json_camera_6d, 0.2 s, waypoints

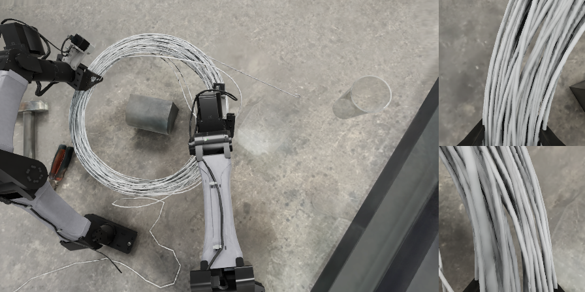R -1 -86 637, 9 -35 93, 99 9 -6, 46. L -424 -241 674, 30 -26 92, 80 59 -9, 45. Camera 727, -4 -13 -99
{"right": {"position": [-0.001, -0.086, 0.637], "rotation": [0.060, -0.932, -0.359, 0.994, 0.087, -0.062], "gripper": 0.046}, "left": {"position": [-0.424, -0.241, 0.674], "rotation": [0.517, -0.767, -0.380, 0.803, 0.588, -0.094], "gripper": 0.045}}

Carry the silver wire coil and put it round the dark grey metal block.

{"right": {"position": [0.003, -0.099, 0.683], "rotation": [0.060, -0.929, -0.365, 0.994, 0.090, -0.066], "gripper": 0.003}, "left": {"position": [-0.420, -0.253, 0.724], "rotation": [0.488, -0.777, -0.397, 0.809, 0.574, -0.130], "gripper": 0.000}}
